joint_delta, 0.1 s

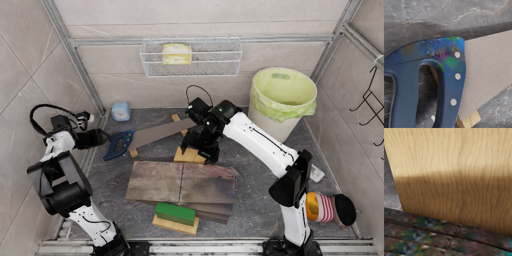R joints 46 116 123 -82 -14 65, 269 36 232, -2 35 -94, -29 -90 -33, 84. L joints 32 103 77 -38 37 14, 416 437 156, 62 -33 -71, -1 -91 41, 44. Camera -134 34 876, 64 1 -77, 0 -100 -2

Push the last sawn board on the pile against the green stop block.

R527479450464485543501 L500500500500500500499
